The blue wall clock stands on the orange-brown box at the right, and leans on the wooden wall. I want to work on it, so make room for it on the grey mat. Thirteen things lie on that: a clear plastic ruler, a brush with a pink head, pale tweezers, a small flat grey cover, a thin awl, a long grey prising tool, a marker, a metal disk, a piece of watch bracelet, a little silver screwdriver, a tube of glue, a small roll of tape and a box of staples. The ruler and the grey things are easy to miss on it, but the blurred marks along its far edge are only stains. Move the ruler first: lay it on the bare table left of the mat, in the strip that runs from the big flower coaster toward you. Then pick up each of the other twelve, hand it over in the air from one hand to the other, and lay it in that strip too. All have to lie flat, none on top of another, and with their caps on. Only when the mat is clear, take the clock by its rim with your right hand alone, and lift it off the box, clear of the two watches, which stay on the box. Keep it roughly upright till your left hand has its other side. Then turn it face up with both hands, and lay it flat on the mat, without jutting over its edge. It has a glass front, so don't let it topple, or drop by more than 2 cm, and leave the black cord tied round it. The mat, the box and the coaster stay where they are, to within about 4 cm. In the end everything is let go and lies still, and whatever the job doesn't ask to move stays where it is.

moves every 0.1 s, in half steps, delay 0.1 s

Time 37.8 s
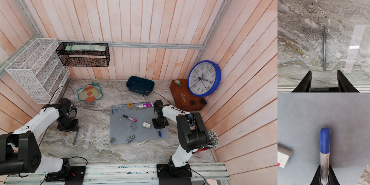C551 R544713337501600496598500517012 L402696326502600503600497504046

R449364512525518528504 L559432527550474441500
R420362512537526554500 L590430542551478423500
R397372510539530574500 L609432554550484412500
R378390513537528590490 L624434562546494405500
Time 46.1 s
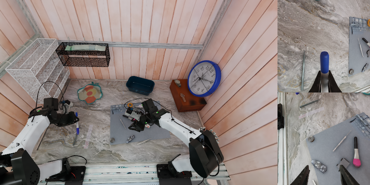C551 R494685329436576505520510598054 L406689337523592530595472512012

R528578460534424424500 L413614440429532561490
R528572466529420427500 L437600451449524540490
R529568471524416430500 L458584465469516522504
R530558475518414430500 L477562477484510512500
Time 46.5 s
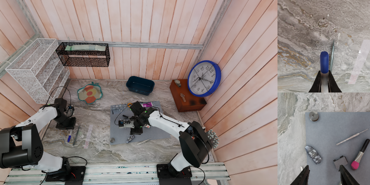C551 R494698326468595501474491596054 L396706331501600502600499504012

R531550478513412431500 L488552484490508505500
R533536480507420440500 L495542488491506502490
R535526479503428447500 L497536489492504500490
R537514479497452460500 L500528485490502499504
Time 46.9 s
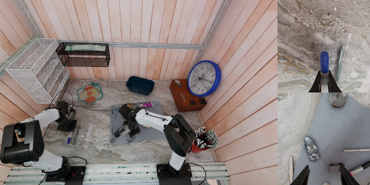C551 R494704326492600502438494578054 L395710331500600503600500502012

R536506477493472473500 L501522482488502499500
R529502477493488481500 L500518479486502498500
R526500476492494485500 L500518477486502498490
R522500475491496489500 L501518475486502498490
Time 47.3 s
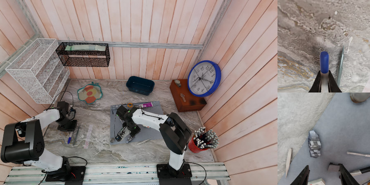C551 R495704327497600503432496573054 L395711332500600504600500501012

R520500474489498488500 L501516475486502498504
R517500476490498491500 L502514478486502498500
R514500481491500493500 L501508482490500499500
R508500488495500496500 L500504485492500500490
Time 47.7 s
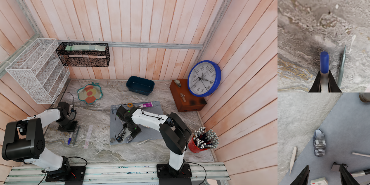C551 R497704324501600500431501572054 L395713331500600500600500500012

R504500493 L500500492
L500500494498500499504
hold
hold
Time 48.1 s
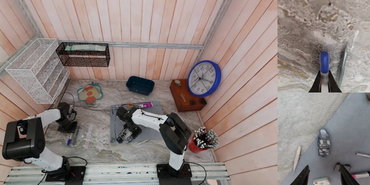C551 R498704323503600499431503572054 L395713329500600498600500500012

L502498501500500500490
hold
R495514496499502502500 L502498501500500500514
R492528491500504500500 L501496502502500501511
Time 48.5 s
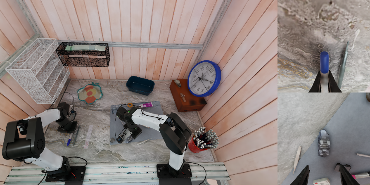C551 R498704323502600499431502572054 L395713329500600498600500500018

R492542491500506500500 L501496502502500501508
R496554491498508499500 L501494502
R501550496500506500500 L501488502
R499540502 L501480504
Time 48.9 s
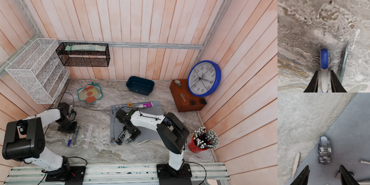C551 R498709321503600498432504573054 L395713329500600498600500500022

R497530503 L501460504
R497524503 L499444510
R499522502 L498438514506500502500
R502520501 L499444512
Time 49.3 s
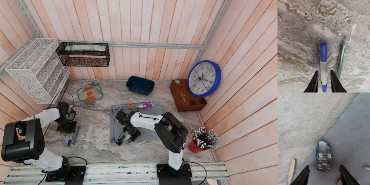C551 R497712322502600499432502573054 L395708329500600497600500500022

R504518499 L501454504
R505516497 L499460502
R505516497 L498462506
R504516499 L500464508
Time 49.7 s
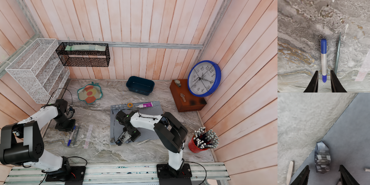C551 R497712322501600499432502573054 L395704328500600496600500501022

R505516497 L499464510506500502500
R505514497 L499464510506500502500
R504510499 L499466510508500502500
R504508499 L499472510508500502500
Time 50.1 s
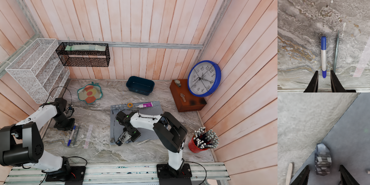C551 R497714322502600499432502573054 L395700328500600496600500501022

R504508499 L499478510506500502500
R502508499 L499482512506500502500
R504508499 L498484514506500500500
R504508499 L498484514508500502500
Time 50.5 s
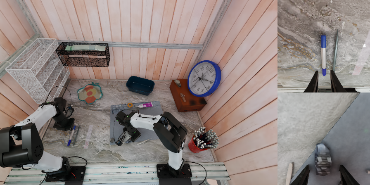C551 R497714322502600499432502573054 L395700328500600496600500501022

R504508499 L498484514508500502500
R504508499 L499486512506500502500
R504508499 L498490508
R504508499 L499494504
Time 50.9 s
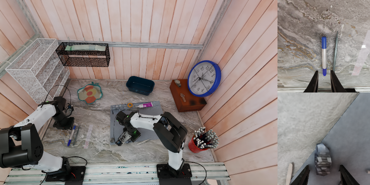C551 R497714322501600499432502574054 L395698330500600498600500500022

R504508499
R504508499
R504508499
R504508499
R504508499500502500495 L500500500500500500538
R504508499500502500495 L500500500500500500538
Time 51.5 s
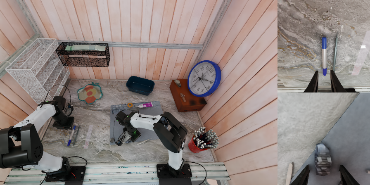C551 R497714322501600499433501574051 L395698330500600498600500500049

R504508499499502498492 L500500500500500500521
R507508496499500498492
R507508496497500497492
R500500500500500500492
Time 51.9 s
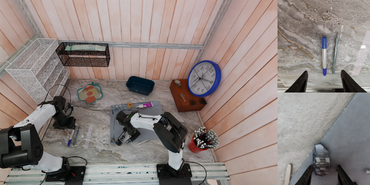C551 R496714322501600500433501574042 L395698330500600498600500500060

R500500500500500500492
R500500500500500500492
R500500500500500500492
R500500500500500500492
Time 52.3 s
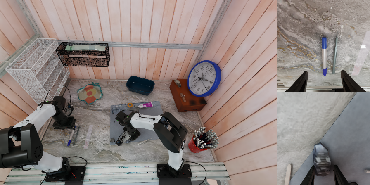C551 R496714322500600500433501574029 L395698330500600498600500500060

R500500500500500500492
R502462501499500498492 L507482506516508488500
R506426502499498498492 L516464511530514475500
R499388512495510511495 L550436523551528459500
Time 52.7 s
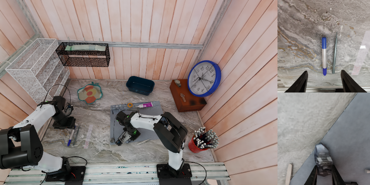C551 R497712322502600498433503574025 L395695330502600504600498499060

R491360523495522526495 L585424531561542447500
R487346532488540549506 L624428540566556438500
R485348539482552562500 L644434548569564434500
R475356543477556573500 L658442551569568432500
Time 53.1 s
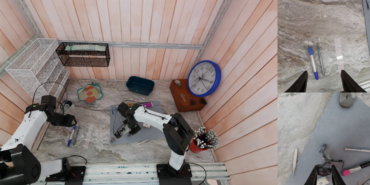C551 R495692329480598496450493586025 L410681335534588534593475472060

R462360545473554580500 L666440554571572433500
R448362552471550587500 L670440553575576434500
R439358560474546592500 L668438552577576435500
R426354570476540599500 L670442546579578435500
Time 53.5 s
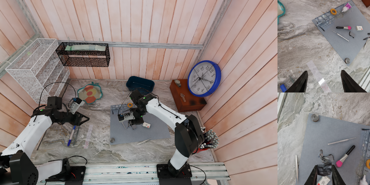C551 R492681336450586492477496597025 L431676341565565539571465439060

R418350576479536604500 L668444544578580437500
R419370564483526595500 L657454534578582439500
R426396548487516584500 L642456526579582441500
R449424527494506557500 L609462512573574448500
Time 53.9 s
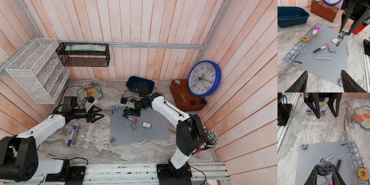C551 R482670345419558496497503600025 L456673348591533524533474409060

R467434520502502538500 L582464498565566456500
R480442517507500525500 L546464492551544469500
R490454512508500517500 L524464490538530477500
R493462509509498513500 L511470491525518484500
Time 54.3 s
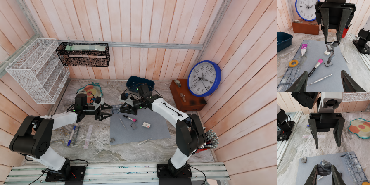C551 R478665347412548496499506600025 L465670349599513507508493401060

R496468507507498510500 L507484491515514490500
R498470506508498509500 L507494491510510495500
R500476506507500506500 L505500491505510495500
R500480506507500504500 L504502495505506497500
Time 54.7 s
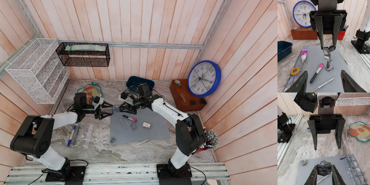C551 R477664347411545496498505600025 L465668348599510504505497400060

R501482504505500504500 L503504497
R501484502
R501486502
R500488500
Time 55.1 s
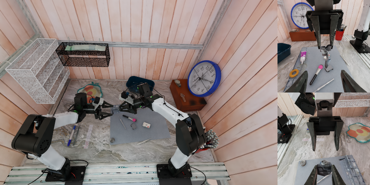C551 R477663348410544496498504600025 L466668348600509503503499400060

R500492500
hold
hold
hold
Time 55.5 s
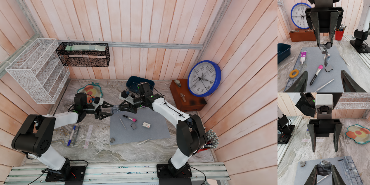C551 R477661348410543497498503600025 L466668348600509503503499400060

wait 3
L519506499
L535508500
L543508502
L527504506
